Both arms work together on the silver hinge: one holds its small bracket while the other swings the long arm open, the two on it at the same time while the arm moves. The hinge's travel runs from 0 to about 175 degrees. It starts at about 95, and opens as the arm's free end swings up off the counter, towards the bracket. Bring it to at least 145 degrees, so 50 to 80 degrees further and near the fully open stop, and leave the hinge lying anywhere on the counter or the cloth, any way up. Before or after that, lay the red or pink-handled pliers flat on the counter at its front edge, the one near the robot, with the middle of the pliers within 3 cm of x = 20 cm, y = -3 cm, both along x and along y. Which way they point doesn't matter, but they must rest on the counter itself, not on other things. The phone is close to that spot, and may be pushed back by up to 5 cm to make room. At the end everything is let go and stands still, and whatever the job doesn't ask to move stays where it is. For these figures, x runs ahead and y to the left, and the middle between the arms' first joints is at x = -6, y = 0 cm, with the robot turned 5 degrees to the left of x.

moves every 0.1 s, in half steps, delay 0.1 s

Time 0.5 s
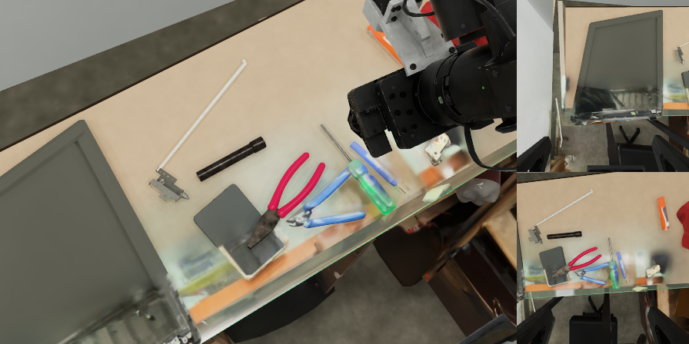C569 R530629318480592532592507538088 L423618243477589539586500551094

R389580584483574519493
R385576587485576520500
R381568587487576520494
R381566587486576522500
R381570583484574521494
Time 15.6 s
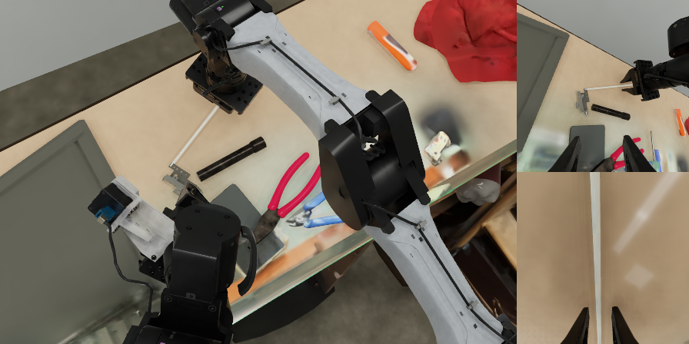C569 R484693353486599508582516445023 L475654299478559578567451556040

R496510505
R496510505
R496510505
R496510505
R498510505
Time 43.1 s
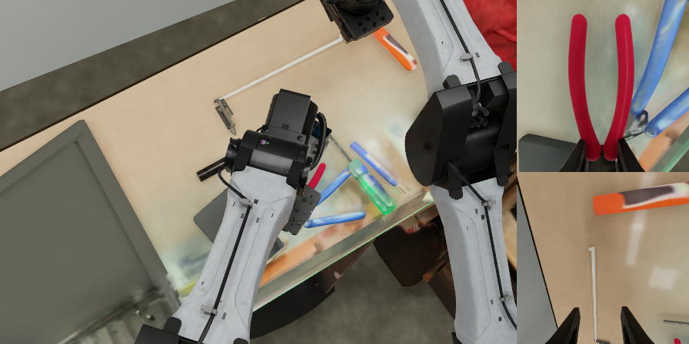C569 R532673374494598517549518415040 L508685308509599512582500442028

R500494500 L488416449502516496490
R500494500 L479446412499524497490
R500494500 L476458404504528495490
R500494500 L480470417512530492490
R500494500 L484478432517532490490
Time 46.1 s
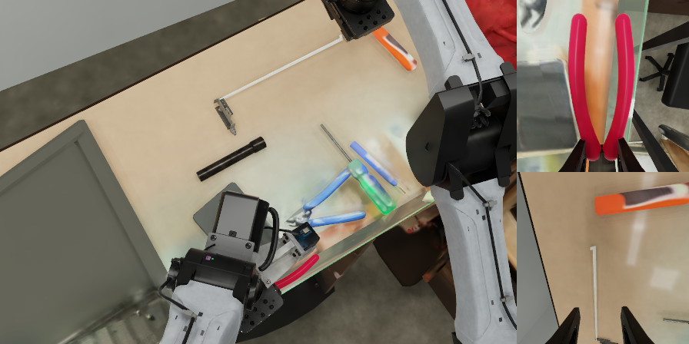C569 R532672374494598518549519415040 L498692278519598512557499418028

hold
hold
L499500502500498500515
L499500502500498500515
L499500502500498500514
hold
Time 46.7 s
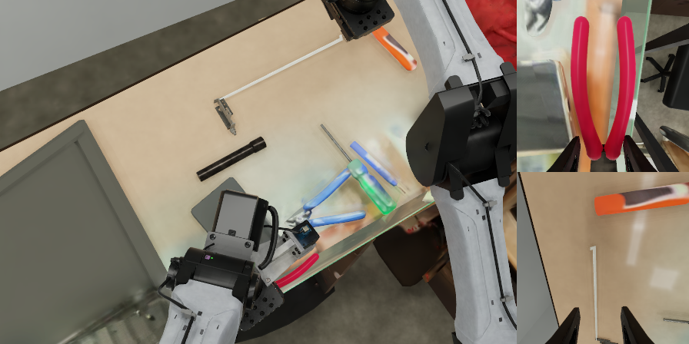C569 R532672374494598518549519415040 L498692279519597513557500418042

L498502495
L498502495
L494488493
L493472490
L483442484
L477412479
L463378471
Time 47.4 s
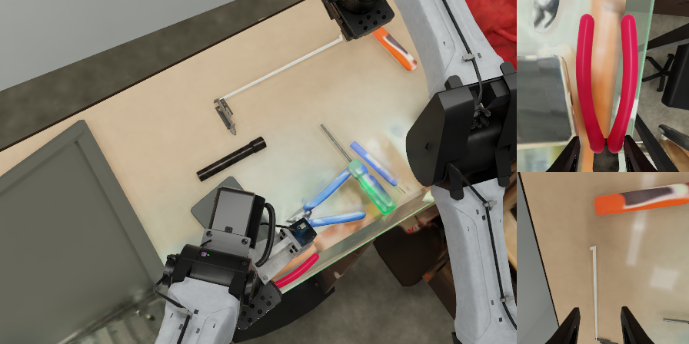C569 R532672374494598518549519415040 L497690279518598512558499419042

L453358462
L465396461
L483444460493506501500
L500486461489508500500
L504498467489508500500
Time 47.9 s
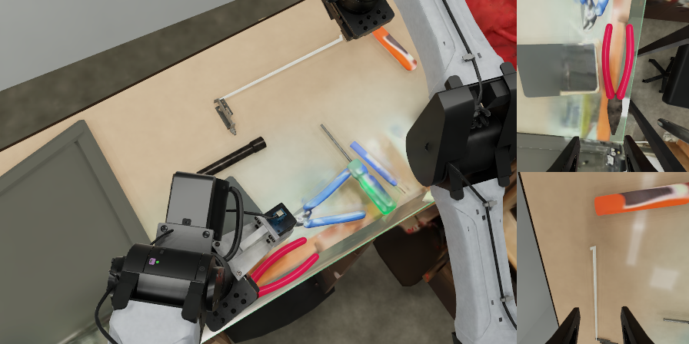C569 R532672374494598518549519415040 L490671277518597515560502420042

L506498476494506499500
L506496481496506498500
L506496485
L505494489
L504494491
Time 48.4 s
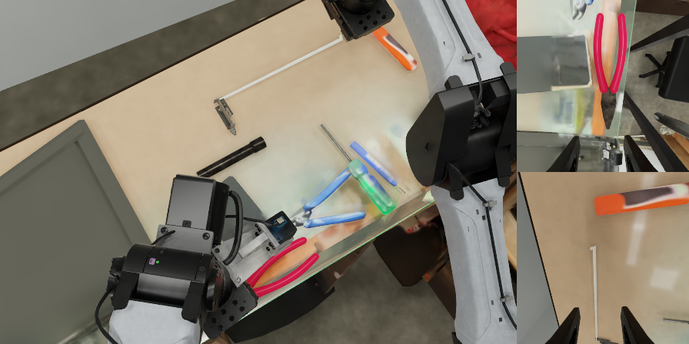C569 R532672374494598518549519415040 L490671275517598512558500419042

L505496493
L504498495
hold
hold
hold
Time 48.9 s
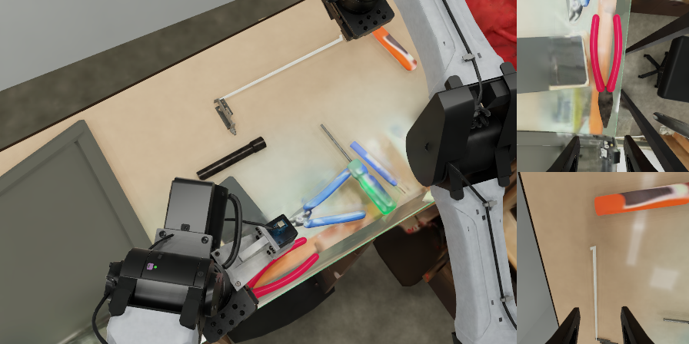C569 R532672374494598518549519415040 L490670274519597513558500418042

hold
hold
hold
hold
hold
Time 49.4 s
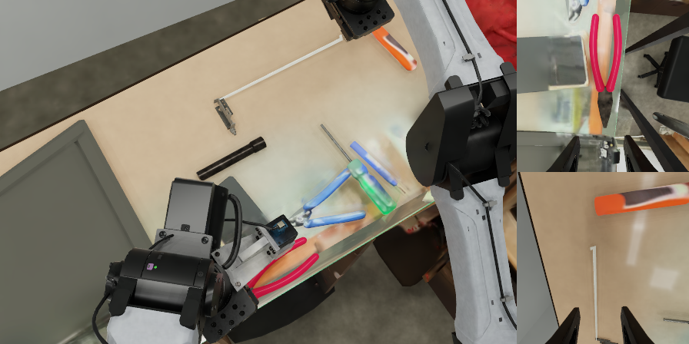C569 R532672374494598518549519415040 L490670274519597512558499418042

hold
hold
hold
hold
hold
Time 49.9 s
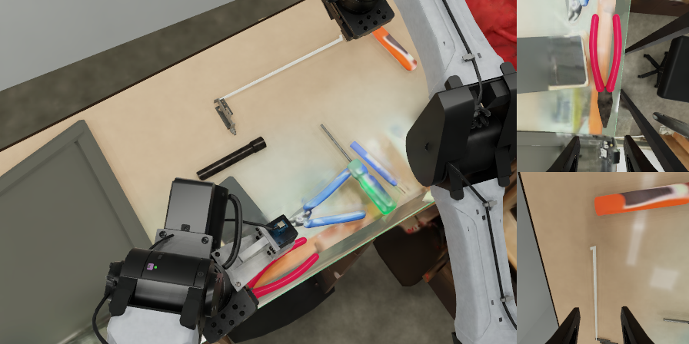C569 R532672374494598518549519415040 L490670274519597512558499418042

done
